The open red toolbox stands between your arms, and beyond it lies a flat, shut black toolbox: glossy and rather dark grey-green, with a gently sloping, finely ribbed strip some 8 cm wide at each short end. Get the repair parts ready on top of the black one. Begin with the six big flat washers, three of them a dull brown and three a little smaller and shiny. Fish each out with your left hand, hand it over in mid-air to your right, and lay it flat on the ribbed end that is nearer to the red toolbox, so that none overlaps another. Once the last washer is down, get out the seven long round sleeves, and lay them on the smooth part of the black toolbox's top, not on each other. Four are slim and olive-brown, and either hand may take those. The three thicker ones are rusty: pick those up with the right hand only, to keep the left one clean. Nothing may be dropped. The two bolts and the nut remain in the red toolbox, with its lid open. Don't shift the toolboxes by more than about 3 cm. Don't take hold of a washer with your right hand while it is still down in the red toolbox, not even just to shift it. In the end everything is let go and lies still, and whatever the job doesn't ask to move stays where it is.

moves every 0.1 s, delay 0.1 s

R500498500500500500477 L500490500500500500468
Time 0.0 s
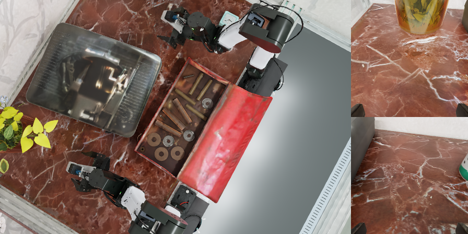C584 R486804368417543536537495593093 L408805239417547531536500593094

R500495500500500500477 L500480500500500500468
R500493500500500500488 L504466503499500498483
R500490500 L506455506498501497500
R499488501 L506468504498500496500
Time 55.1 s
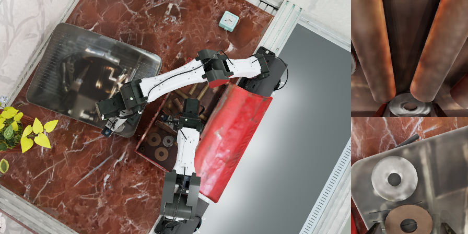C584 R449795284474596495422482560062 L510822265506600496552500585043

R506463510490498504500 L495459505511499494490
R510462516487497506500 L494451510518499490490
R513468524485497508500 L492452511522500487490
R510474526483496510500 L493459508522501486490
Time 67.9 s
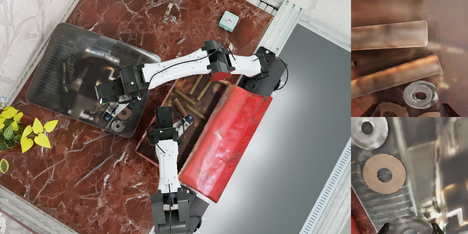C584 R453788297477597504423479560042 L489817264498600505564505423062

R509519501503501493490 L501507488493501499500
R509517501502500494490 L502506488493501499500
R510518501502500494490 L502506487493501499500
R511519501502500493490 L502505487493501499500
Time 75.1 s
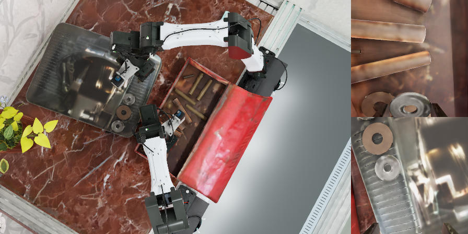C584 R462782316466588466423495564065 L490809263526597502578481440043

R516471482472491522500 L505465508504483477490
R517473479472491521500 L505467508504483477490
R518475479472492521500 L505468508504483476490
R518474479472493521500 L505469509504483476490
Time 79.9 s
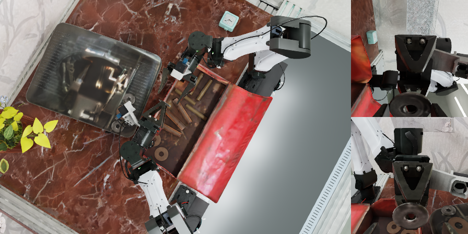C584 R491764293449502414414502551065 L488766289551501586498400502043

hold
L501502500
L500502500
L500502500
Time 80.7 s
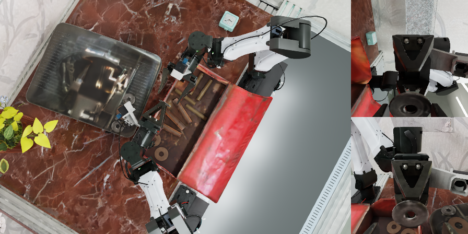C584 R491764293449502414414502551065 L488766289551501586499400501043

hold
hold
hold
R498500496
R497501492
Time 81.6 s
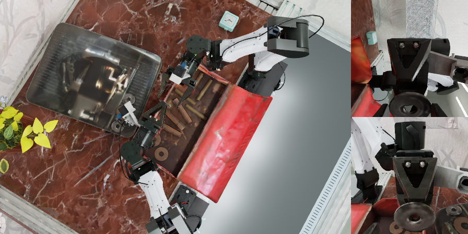C584 R491766290450504414414504550065 L488766289551501586499400502043

R492494494500501503500
R491492494500501504500
R492489496500501505500
R493487499500501506500
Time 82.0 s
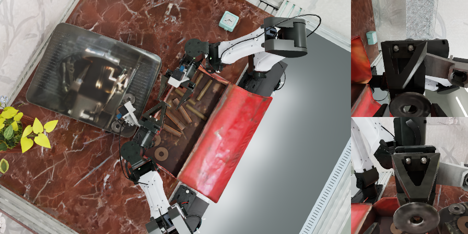C584 R490768288450505413413505550065 L488766289551501586499400502043

R494487501500501506500
R495487501500501505500
R495487501500501505500
R495488500500501505500
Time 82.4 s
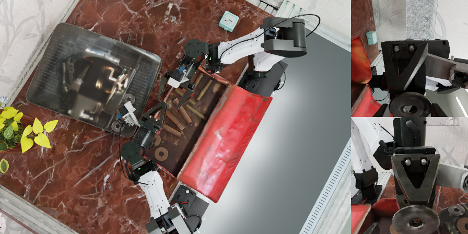C584 R490767288450504414414504550065 L488766289551501586499400502043

R496489500500501504500
R498493500
R499496500
R500498500
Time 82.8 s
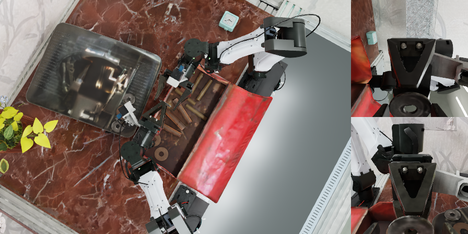C584 R489765288449503414414502551065 L489766289551501586499400502043

R500498500
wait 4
R501499500500499501466
R501499500500499501466
R501500500500499500482
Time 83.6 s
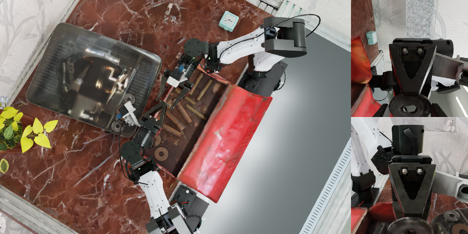C584 R489765288449503414414501551042 L488766289551501586499400502043

R500500500500500500490
R500499500500500500490
R500500500500500500490
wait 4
L500500500500500500529
L500500500500501500529
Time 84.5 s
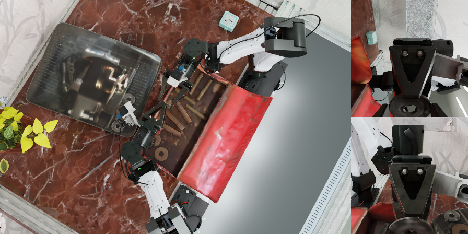C584 R489765288449503414414501551042 L488766289551501586499400502051

L500500500500500500520
hold
hold
hold
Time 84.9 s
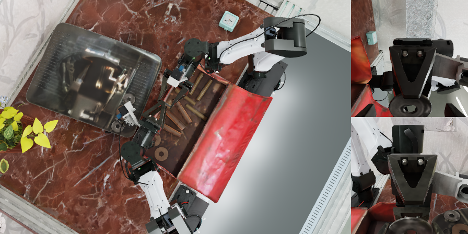C584 R489764288449503414414501551042 L488766289551501586499400502071

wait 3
R505500509 L496501493
R510500517 L492502486498500501500
R509502521504500498490 L491506483495499504500
R508508521507500495490 L491512482491499506500
R502516515511500491490 L495520484486499507500
R496518512512500489490 L495524486484499507500
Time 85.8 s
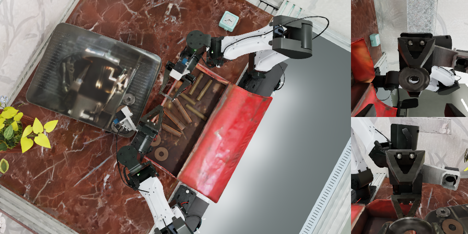C584 R489762294447506416415497553042 L486766284549507587505400505071

R492522511514501487490 L494526487482498508500
R491526511516501485490 L493529486480496509500
R489529511518503483490 L492531485478495510500
R488533512520504481490 L492532484476494512500
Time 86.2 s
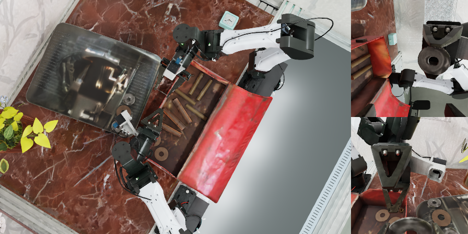C584 R484761297446521418416493553042 L485770281545524586515403519071

R489538512522505479490 L492532483475494513500
R490539512523505478490 L493532483475494513500
R492537510524504478490 L494531482475494513500
R493536509524504478490 L495530482475495514500
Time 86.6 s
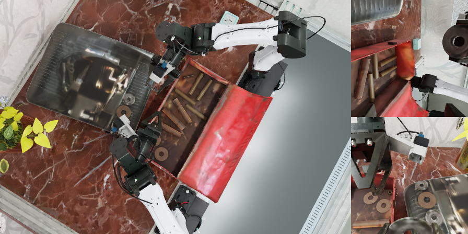C584 R478765300445541427418492557042 L482776278536544582524410537071

R494535510524504478490 L495528482475495514500
R495535511524505479490 L494526482475495515500
R496534511524505479490 L493527482475494515500
R496533512524505479490 L492527481475494514500
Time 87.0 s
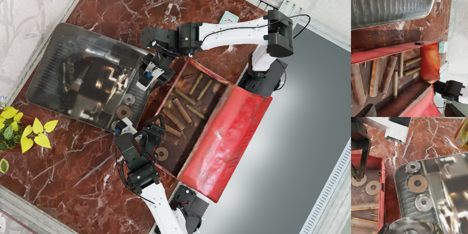C584 R471769302450566444420489559042 L482782275523566571535426557071

R496532513524505479490 L490528481474493514500
R496531514524505480490 L489529481474493514500
R498532514524505479490 L490528481474493515500
R498532514524505479490 L489527480474492515500
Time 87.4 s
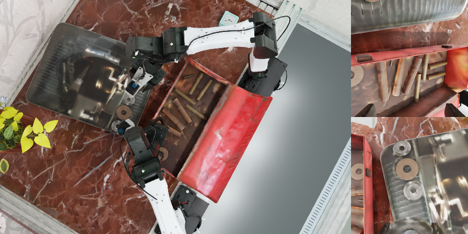C584 R465773304457583463421486560042 L481789271510582556542445572071

R499534514525505479490 L489526479474491515500
R500535515525505479490 L487526479475490515500
R502538515525506479490 L487526478475490515500
R503539516524506479490 L487527478475490515500
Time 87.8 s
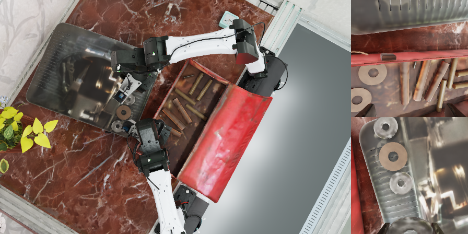C584 R458779305467593485421482559042 L480796268496592538545467583071

R509532514518505482490 L489519481481492511500
R513531513515505485490 L489517482483493510500
R515528511512504487490 L490514484485493509500
R513527509510504488490 L492515485485494509500
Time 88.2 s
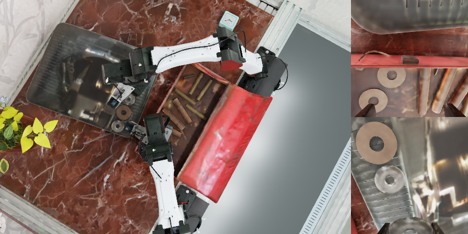C584 R457785307475597500422479559042 L478801265485596525544484588071

R510528506508503489490 L493515486486494508500
R510524505506503490490 L493511486488495506500
R511521504505502491490 L494509488490496505500
R510519503503501492490 L495509489492497504500
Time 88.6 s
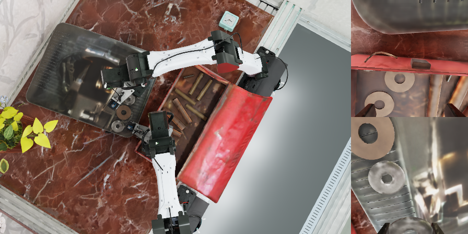C584 R457789308478597506422479559042 L477804264479596518542492590071

R510521503502501493490 L496511489492497504500
R510524502502501493490 L496513489492497503500
R511525502502501492490 L496513489492497503500
R511521502502501493490 L497511488493498503500
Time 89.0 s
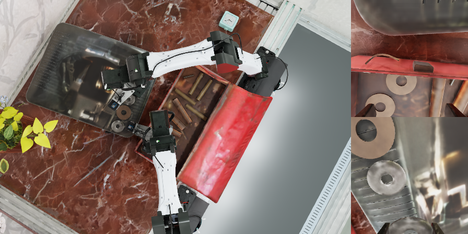C584 R457791308479598507422479559042 L477805265478596516541494591071

R510518502501501493490 L497509488493498502500
R511518502501501493490 L497509487493498502500
R512517502501501492490 L497508487493498502500
R512518502501501492490 L497508487493498502500
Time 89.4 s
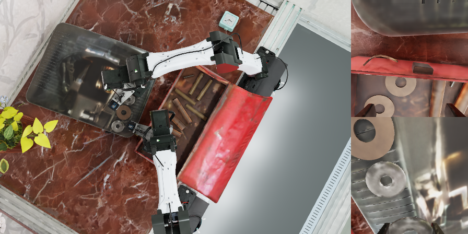C584 R457791308479598507422479559042 L477806265477596516541495591071

R510516502501501493490 L498508488493498501500
R509513502501501494490 L499506490494499501500
R507507501501500496490 L500503493496499500500
R504502501 L500501495
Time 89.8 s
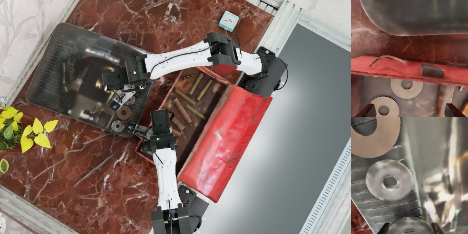C584 R459795308484598508422483560042 L476808263475596511540500592071

R502499501 L500500497
hold
hold
hold
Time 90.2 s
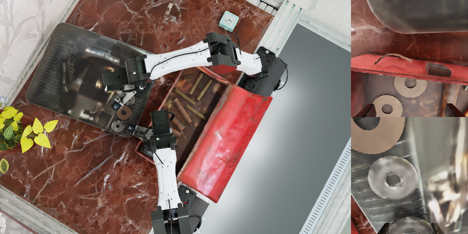C584 R460796309485599508421483560042 L476808262475596510539501592071

hold
L499505501
L499511501
L499519502
L499523505
L499521507503501500500
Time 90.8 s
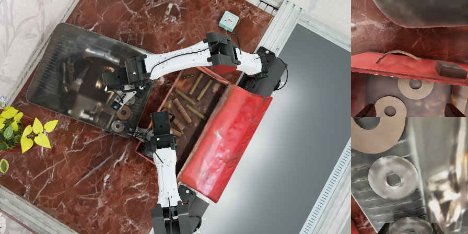C584 R460796309485599508421483559042 L476813259476597506539504592071

R499500498 L499517509504501500500
R498501497 L499512510505501501500
R498501496 L499511510504501500500
R498501496 L499507509503501500500
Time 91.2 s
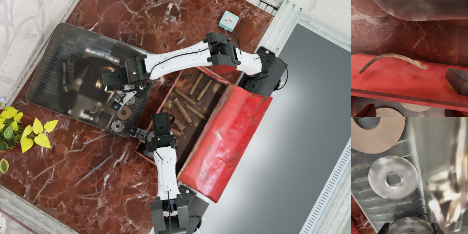C584 R460796309485599508421483559042 L476818260476597507539503592071

R498502497 L498506508503501500500
R498504497 L499507507503501500500
R497504498 L499507506
R497506498 L499508505
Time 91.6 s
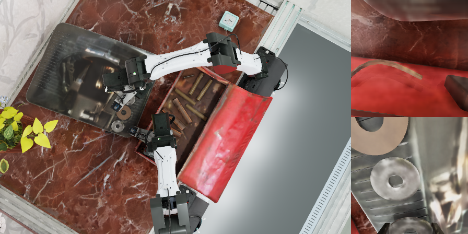C584 R460796308485599508421483559042 L476820260475597508539502592071

R497508498 L499507506
R498508498 L499505506
R499508498 L499503505
R498506498 L499502505
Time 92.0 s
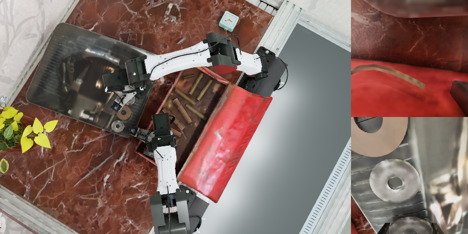C584 R460796308485599508421483559042 L476821260475597509539502592071

R498505498 L499502505
R498504498 L499502505
R498504498 L499502505
R499505499 L499502505
